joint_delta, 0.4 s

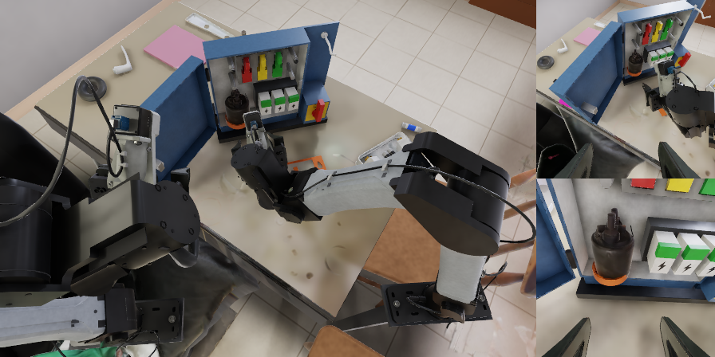R joints 59 115 61 23 46 18, 355 44 90, 92 14 -36, 18 -98 9, 64. L joints -78 54 73 -80 -49 -54, 161 175 303, 81 -15 -57, -17 -98 1, 60. Camera -60 53 693, 46 -5 -88, -6 -100 2

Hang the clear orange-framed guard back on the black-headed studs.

R460432564207375635470 L500500500500500500499
